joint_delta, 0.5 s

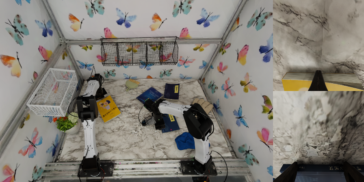R joints 42 117 79 -58 8 -58, 283 -101 17, 2 -16 -99, 99 14 0, 80. L joints 4 145 128 -67 -3 -29, 513 352 25, 12 7 -99, 55 -84 0, 0. Camera -122 64 878, 64 -1 -77, -2 -100 0

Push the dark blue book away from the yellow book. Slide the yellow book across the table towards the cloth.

R501500504499497503496 L501503499499500503501
